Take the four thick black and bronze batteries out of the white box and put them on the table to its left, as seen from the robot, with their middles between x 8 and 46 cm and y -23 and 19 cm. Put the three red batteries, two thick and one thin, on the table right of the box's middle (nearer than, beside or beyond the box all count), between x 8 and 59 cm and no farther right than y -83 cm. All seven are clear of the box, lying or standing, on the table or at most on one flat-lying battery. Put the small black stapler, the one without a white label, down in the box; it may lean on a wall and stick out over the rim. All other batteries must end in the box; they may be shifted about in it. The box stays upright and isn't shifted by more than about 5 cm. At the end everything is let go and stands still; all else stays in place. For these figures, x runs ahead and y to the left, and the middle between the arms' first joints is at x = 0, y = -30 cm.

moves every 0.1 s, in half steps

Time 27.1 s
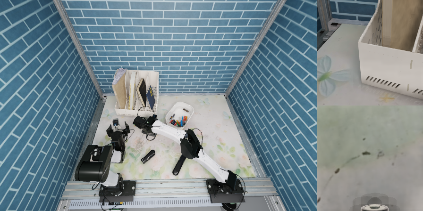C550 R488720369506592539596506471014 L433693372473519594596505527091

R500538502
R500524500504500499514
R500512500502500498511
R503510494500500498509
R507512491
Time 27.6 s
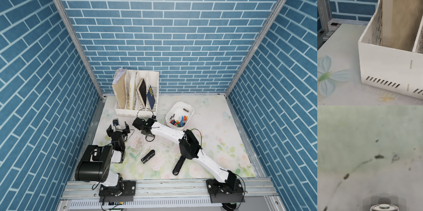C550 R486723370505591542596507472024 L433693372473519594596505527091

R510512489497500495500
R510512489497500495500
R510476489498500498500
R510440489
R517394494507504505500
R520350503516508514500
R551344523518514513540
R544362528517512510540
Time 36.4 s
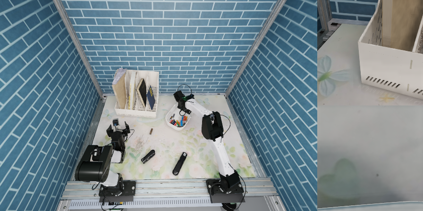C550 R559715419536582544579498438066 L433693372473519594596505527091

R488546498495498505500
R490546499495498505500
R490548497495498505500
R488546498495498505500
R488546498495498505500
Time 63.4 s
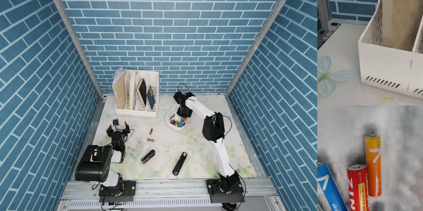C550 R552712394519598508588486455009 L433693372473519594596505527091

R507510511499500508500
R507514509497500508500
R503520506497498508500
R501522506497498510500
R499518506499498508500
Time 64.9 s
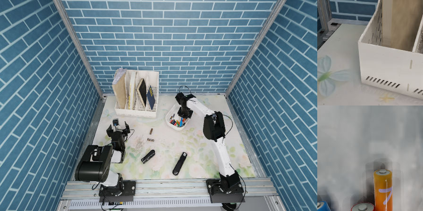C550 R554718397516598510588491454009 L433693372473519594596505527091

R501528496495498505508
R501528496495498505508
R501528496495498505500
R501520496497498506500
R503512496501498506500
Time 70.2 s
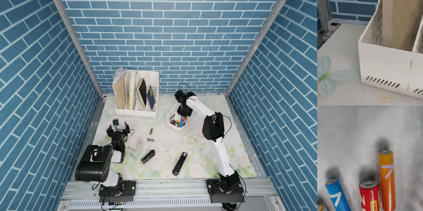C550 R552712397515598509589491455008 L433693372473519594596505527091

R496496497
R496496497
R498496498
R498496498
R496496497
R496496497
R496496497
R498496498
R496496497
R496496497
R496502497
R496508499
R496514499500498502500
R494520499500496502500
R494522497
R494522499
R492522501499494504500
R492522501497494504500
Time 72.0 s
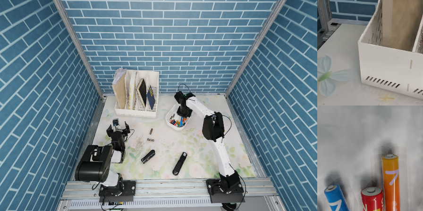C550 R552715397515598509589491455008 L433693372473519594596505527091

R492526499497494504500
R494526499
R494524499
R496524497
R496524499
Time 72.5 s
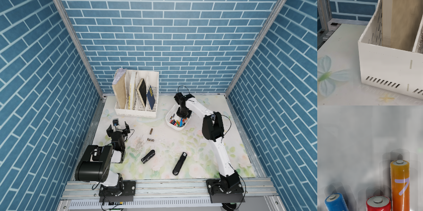C550 R551718397514599509589491456008 L433693372473519594596505527091

R496526497
R496526497500496502508
R496528497498496502508
R499530496498496502505
R499530494
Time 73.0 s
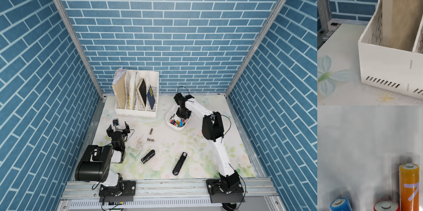C550 R550719398514599510590492456015 L433693372473519594596505527091

R499532494500496502500
R500500500500500500500
hold
hold
hold
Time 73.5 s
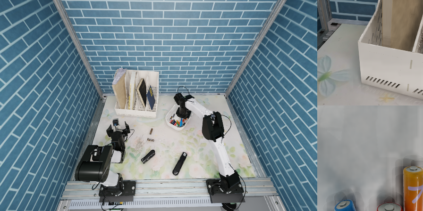C550 R550719398513598512590493456015 L433693372473519594596505527091

hold
hold
hold
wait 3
R500496498500500500494
R500490498500500500494
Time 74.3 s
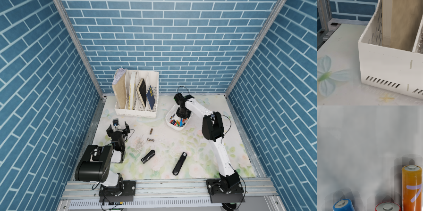C550 R550719398513598511590493456012 L433693372473519594596505527091

R500484500
R500482500
R500480500500498500500
R503480496498496498500
R503476496
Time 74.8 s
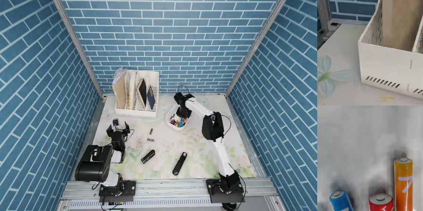C550 R551717397514599510590491457010 L433693372473519594596505527091

R505476497
R505478493
R505474495
R505468495
R507464495
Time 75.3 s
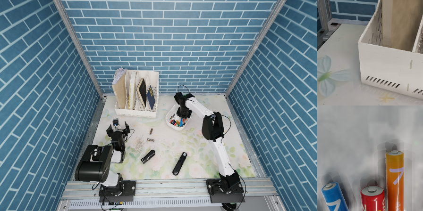C550 R551717396515599507590489457010 L433693372473519594596505527091

R505462495506498501500
R502456500510498501500
R499450506512498504500
R498440514516498504500
R496440516516500504500
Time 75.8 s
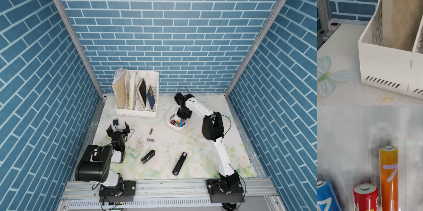C550 R552717395516599506590488458010 L433693372473519594596505527091

R496446514516500504500
R498454514514500504500
R498462514514500504500
R498466514514500504500
R498468512514498504500
R499472510512498504500
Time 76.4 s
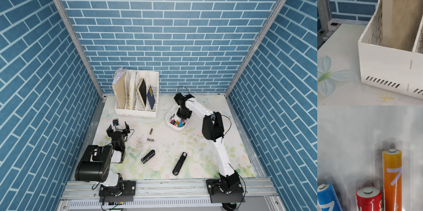C550 R552719395516599506590488458010 L433693372473519594596505527091

R499472510512500504500
R496470514514500504500
R498468512514500504500
R498466512512500504500
R499464510512500504500
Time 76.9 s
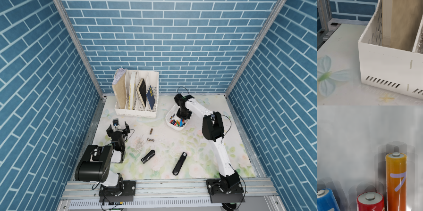C550 R552720395515599507590489458010 L433693372473519594596505527091

R499464510512498504500
R499464510512498504500
R499464508510500503500
R499464508510500503500
R499464508510500503500
R497464508510498503500
R497464508510498503500
R497464508510498503500
R497464508510500503500
R499464508510500503500
R499464508510500503500
R499466508510500503500
R497466508510500503500
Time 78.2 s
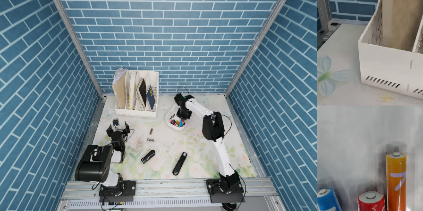C550 R551719395515599508590490458010 L433693372473519594596505527091

R499468508510500503500
R499468508510500501500
R499468506510500501500
R499466508510500501500
R501466508510500501500
R501466508510500503500
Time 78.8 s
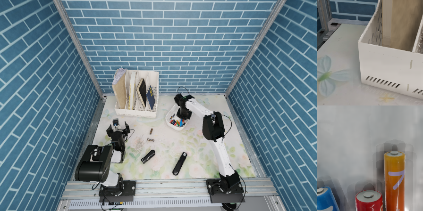C550 R552719395515599507590489458010 L433693372473519594596505527091

R501466510510500503500
R499466508510500501500
R497466508510500501500
R499468508510500501500
R497468508510500503500
R493470507508498501500
R493470507508498501500
R495470507510498501500
R493470509510498503500
R493470509510498503500
R495470507508498501500
R495470507508498501500
R493470507510498503500
R493470509510498503500
R493470509510498503500
R495470507508498501500
R495470507508498501500
R495470507510498503500
R493470509510498503500
R493470509510498503500
R495470507508498501500
R495470507508498501500
R495470507510498503500
R493470509510498503500
R495470509510500503500
R495470507508500501500
R495470507508500501500
R493470509510498503500
R493470509510498503500
R493470509510500503500
R495470507508500501500
R489470507508498501505
R485472506508496501505
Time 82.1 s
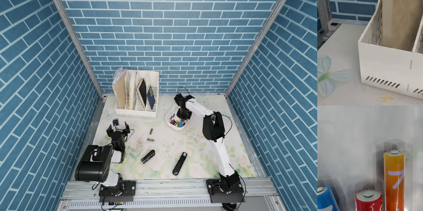C550 R551719395515599508590490458012 L433693372473519594596505527091

R485476504508496501505
R489482505506498501500
R493488505
R497494506504500501500
R497494504
R497500504502500498500
R498506502
R498508502500500498500
R500514500
R500520500498500498500
R500524498
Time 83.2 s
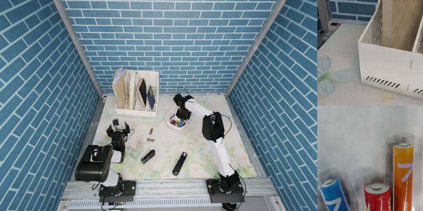C550 R550719395515599508591490459015 L433693372473519594596505527091

R501528496497498495500
R501532496495498495500
R503532494495500495500
R501536494495500495500
R499536494494500497500
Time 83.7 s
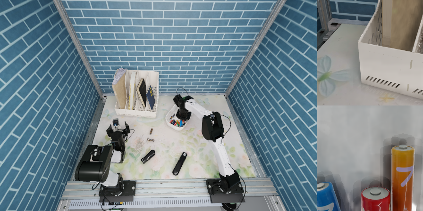C550 R551721394516598507590488459015 L433693372473519594596505527091

R499540494494500497500
R501544492492500497500
R501550490491498495500
R501554490491498495500
R502558488489500494500
R504564484487500494500
R504566484487500494500
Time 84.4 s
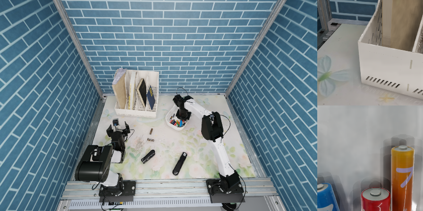C550 R551721394517598506590487459015 L433693372473519594596505527091

R504566484487500494500
R500500500500500500500
R500500500
R498492502
R498492502
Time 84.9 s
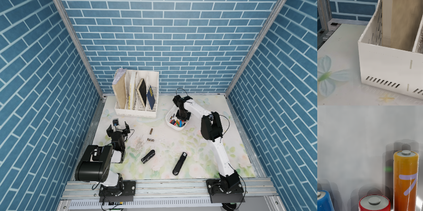C550 R551723394518598506590486459015 L433693372473519594596505527091

R498492502502500500490
R498492502502500500490
R498494502502500500493
R498494502502500502493
R498492502502500502493
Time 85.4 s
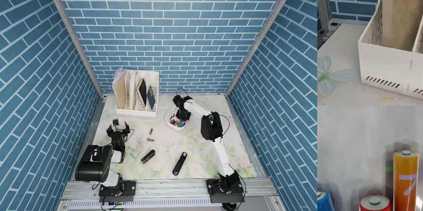C550 R551722394518598506590486459014 L433693372473519594596505527091

R500492502
R498492502
R498494502
R496494499
R498492502
R498492502
R498494502
R498492500
R496492499
R498494502
R498492502
R498492502
R498494500
R498492500
R498492502
R498494500
R496494499
R496492499
R498492502
R498494502
R498492502
R498492500
R498494502
R498494502
R498494500
R490446503507500505490
R481400503513500508490
R477352503519502511490
R477362505519502511490
R476342497520502513490
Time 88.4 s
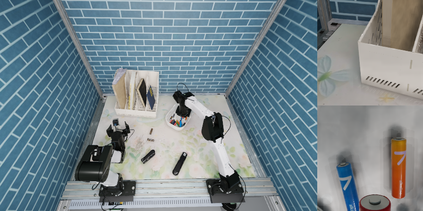C550 R549709396515598512591491459014 L433693372473519594596505527091

R507362467516502514490
R535372438515504520490
R554410421511504522490
R550438434516504527490
R545474454516504527490
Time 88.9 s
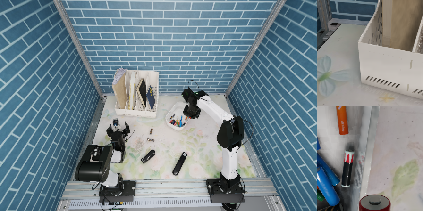C550 R556693382509599514590498457014 L433693372473519594596505527091

R526496471513502522490
R515514482513500520490
R508520487515498520490
R513530482516498518490
R517528482516500518490
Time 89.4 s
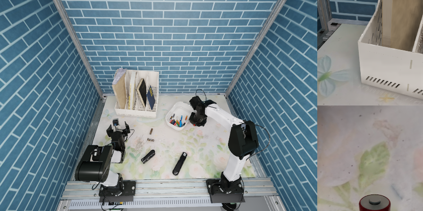C550 R565701371501599512589504454014 L433693372473519594596505527091

R506540499518500517490
R496552512518498517490
R489562521518498515490
R486544524518498513490
R488544527517498510490
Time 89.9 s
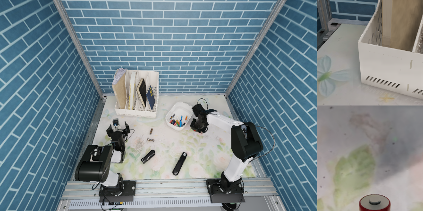C550 R567713368497599516588510454014 L433693372473519594596505527091

R488550527515498510490
R491556521511498508490
R492556515507500507490
R492534515507500505514
R492514517507500505511
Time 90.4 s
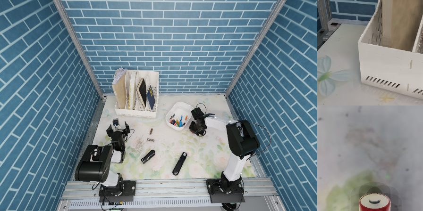C550 R566722369495598518588512455015 L433693372473519594596505527091

R492504515507500505508
R495502509505500505500
R495504507
R495504505
R495474503
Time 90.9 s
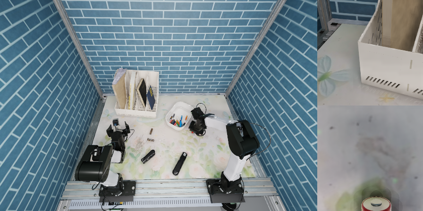C550 R566722370495598520588514455024 L433693372473519594596505527091

R497444504
R493400505499500504500
R488360512501502506500
R463350519497506508500
R441364516489508509500
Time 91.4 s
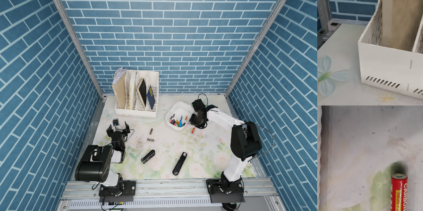C550 R563702376493598521587516454024 L433693372473519594596505527091

R426418508477512507489
R417472500469512506489
R422514491461514503494
R426524496463516503500
R423514505469516506500
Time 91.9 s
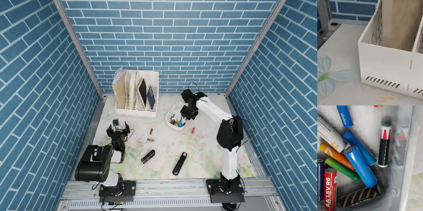C550 R547695382492599509585512448014 L433693372473519594596505527091

R420510509473516506500
R437528501475514505500
R455544490477512503500
R475552480480508501500
R477544489486508502500
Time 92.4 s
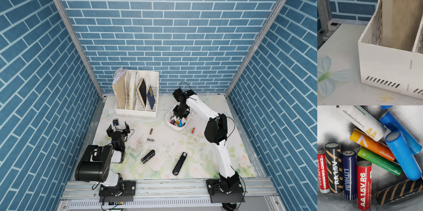C550 R537702385490600499581507442014 L433693372473519594596505527091

R476534497492506503500
R478522499495504503500
R482520499
R484518500
R486522502
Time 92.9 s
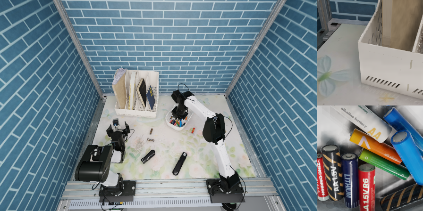C550 R535705385490599497580506441014 L433693372473519594596505527091

R488528498
R488530496
R489532494496502501500
R488522496
R488518496
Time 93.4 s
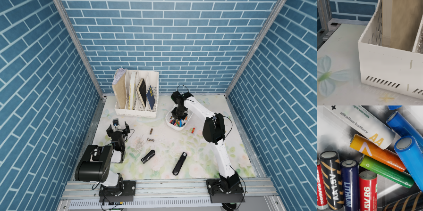C550 R535707385490599497580506440014 L433693372473519594596505527091

R490518497
R491518495
R491518495
R491516495
R491516495
R491516495
R491516495
R491516495
R491516495
R491516495
R491516495
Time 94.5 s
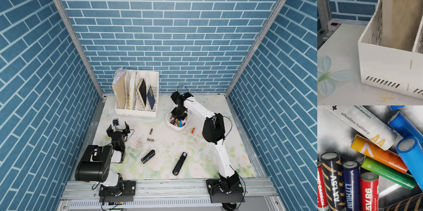C550 R534708385490599497580506440014 L433693372473519594596505527091

R493514495
R495512495
R494510497
R495510495
R496508497
